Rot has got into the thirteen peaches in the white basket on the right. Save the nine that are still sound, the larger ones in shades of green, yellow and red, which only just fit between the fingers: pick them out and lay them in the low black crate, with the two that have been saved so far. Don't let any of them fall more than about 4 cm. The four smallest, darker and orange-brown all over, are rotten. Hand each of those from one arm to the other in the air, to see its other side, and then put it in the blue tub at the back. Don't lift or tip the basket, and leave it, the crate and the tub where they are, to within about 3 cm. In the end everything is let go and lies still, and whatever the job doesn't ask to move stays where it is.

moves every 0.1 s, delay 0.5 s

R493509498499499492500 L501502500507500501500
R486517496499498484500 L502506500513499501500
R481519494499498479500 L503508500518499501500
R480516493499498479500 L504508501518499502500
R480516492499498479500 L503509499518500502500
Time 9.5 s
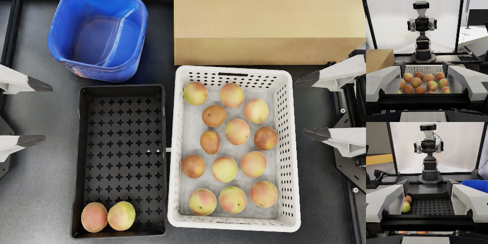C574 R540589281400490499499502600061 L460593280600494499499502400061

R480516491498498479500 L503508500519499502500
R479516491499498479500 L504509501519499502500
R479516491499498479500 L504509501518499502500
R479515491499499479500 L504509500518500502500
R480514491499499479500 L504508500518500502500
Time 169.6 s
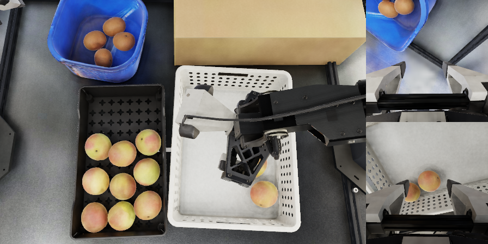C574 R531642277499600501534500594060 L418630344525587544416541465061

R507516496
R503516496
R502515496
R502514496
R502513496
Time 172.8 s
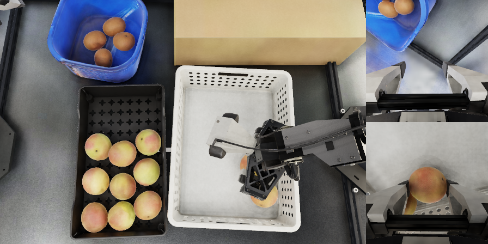C574 R542667273498600500539500592052 L418630344525587544416541465061

R494451501500500502494
R494441501500500503504
R495437501
R495455501
R496475501
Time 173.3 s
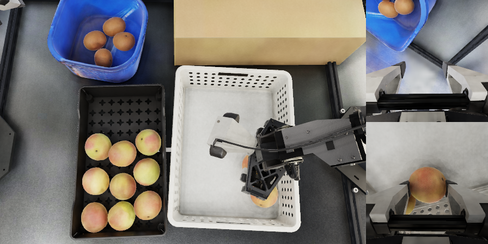C574 R543664273501600501539499592050 L418630344525587544416541465061

R495489500
R495492501
R495493501
R495492501
R497495501
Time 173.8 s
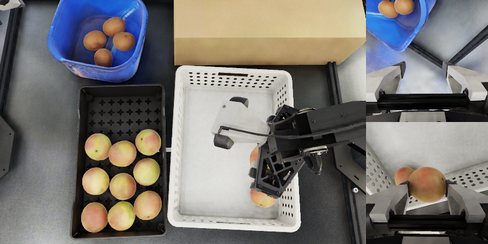C574 R543646273501600501539499592050 L418630344525587544416541465061

R497496501
R498498501
hold
hold
hold
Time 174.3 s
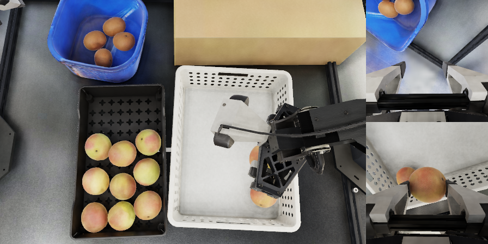C574 R542644273499600501539500592050 L418630344525587544416541465061

hold
R486501504
R472501508499500501500
R474503509
R472503510500499501500
R467503509500496501500
R461504511500495501500
R472503509
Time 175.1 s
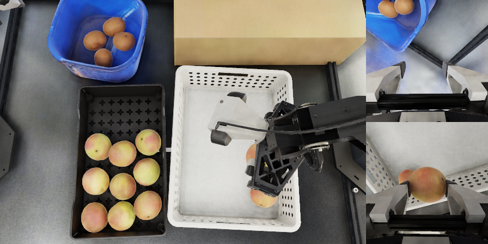C574 R537643275497600501539501592050 L418630344525587544416541465061

R473503509500497501500
R468503509500495501500
R461503511501494501500
R473503508500496501500
R472503509500496501500
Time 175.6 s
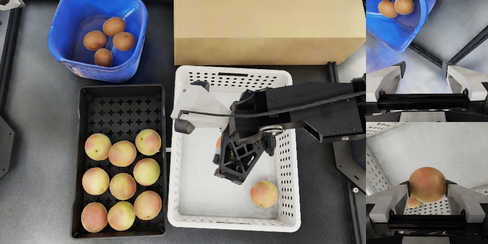C574 R523643280495600500535502594050 L418630344525587544416541465061

R467502510500495502500
R462502512501494502500
R474502508500496501500
R473501508500496501500
R467501509501494501500
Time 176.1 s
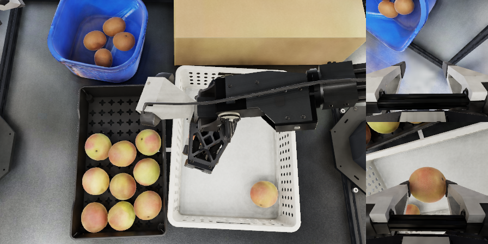C574 R510643284492600501528501596050 L418630344525587544416541465061

R461500511501493502500
R472500508500495502500
R472501509500495502500
R467500510501494502500
R462499511501493502500
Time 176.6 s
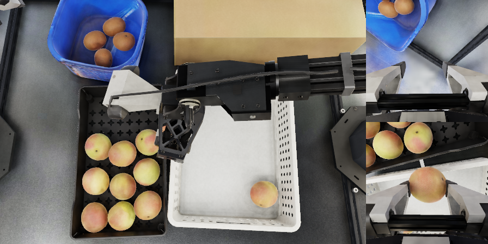C574 R494644289490599501519501598050 L418630344525587544416541465061

R473499507500496502500
R476508507501495502500
R474517507501493503500
R472523507501491503500
R480526505501493503500
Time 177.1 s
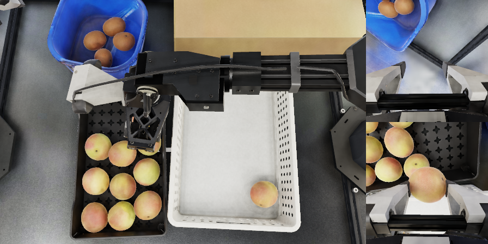C574 R481645294488599501510500599050 L418630344525587544416541465061

R490525504501496503500
R495522499500497502500
R498520498
R502519498500498500500
R502512498
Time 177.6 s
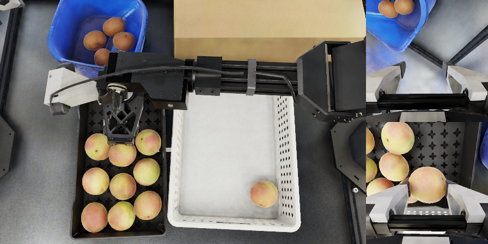C574 R470654297485599502500498600050 L418630344525587544416541465061

R502510498
R502509499
R502510498
R503510499
R503511498
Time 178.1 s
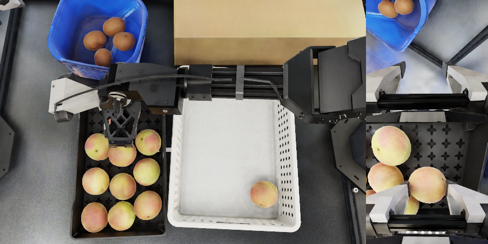C574 R469661298483599502498497600050 L418630344525587544416541465061

R502509498
R502507498500499500514
R502503498500499500512
R502502498500499500508
R503502498
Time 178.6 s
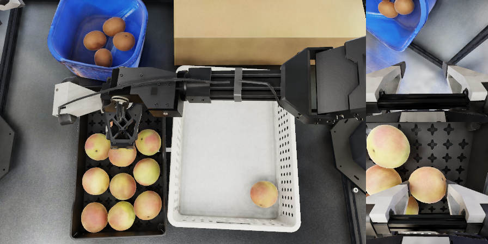C574 R469665297483599502497497600050 L418630344525587544416541465061

R503502498
R502500498
R501499498
R500497498
R500498499
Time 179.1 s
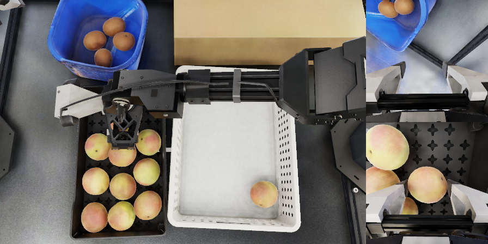C574 R469666298482598502497497600060 L418630344525587544416541465061

R500498499
R499496499
R499496499
R499496500
R499497501
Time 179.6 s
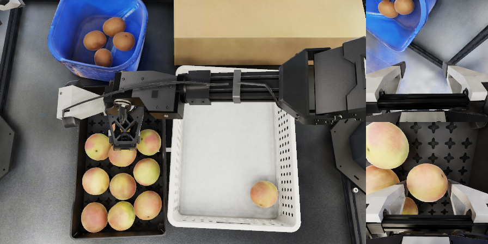C574 R470667297483599502497497600060 L418630344525587544416541465061

R500497500
R499497501
R499497500
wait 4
R502484499
R505469499
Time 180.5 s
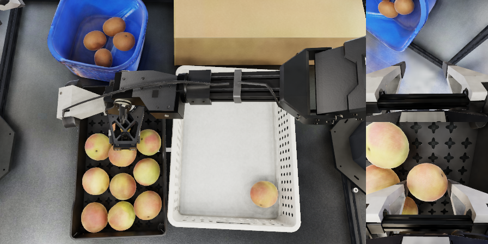C574 R470667297483599502496497600060 L418630344525587544416541465061

R509450499498503500500
R512442497497505499500
R521455491497506499500
R528470488497505500500
R535486484497504499500
R537496480497503498500
R538503477497503498500
R538505478497502498500
